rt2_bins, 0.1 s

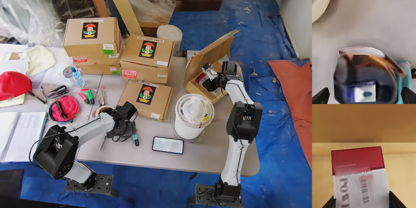R 594 -262 72, 56 30 -77, 64 -75 17, 59. L 247 184 36, 15 5 -99, 24 -97 -1, 95. Camera -81 -5 916, 50 3 -86, 9 -100 2

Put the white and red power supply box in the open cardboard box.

0 128 128 127 128 128 127 123 128 128 128 128 128 128 0
